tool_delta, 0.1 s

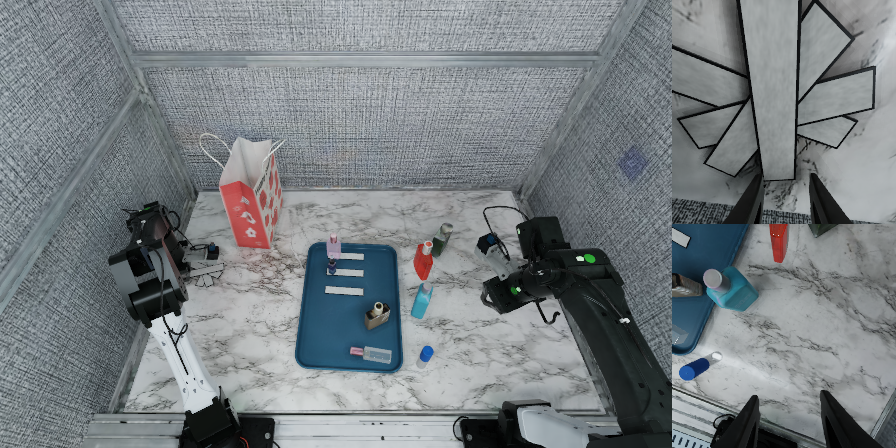R 330 682 354, -13 94 31, 91 -1 41, 44. L -444 876 527, -1 100 -1, 24 -1 -97, 34. Camera 896, -1 78 63, 100 1 0

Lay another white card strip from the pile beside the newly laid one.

R500500500500500500501 L500497501501500500499
